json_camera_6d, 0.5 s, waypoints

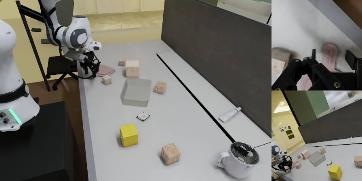R -278 -97 1089, -1 80 60, -82 -35 45, 64. Camera 607, 1 -80 -60
{"arm": {"position": [-0.278, -0.097, 1.089], "rotation": [-0.569, 0.491, -0.659, -0.822, -0.347, 0.451], "gripper": 0.064}}

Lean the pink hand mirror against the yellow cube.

{"arm": {"position": [-0.279, -0.088, 1.101], "rotation": [-0.566, 0.490, -0.663, -0.824, -0.348, 0.446], "gripper": 0.064}}
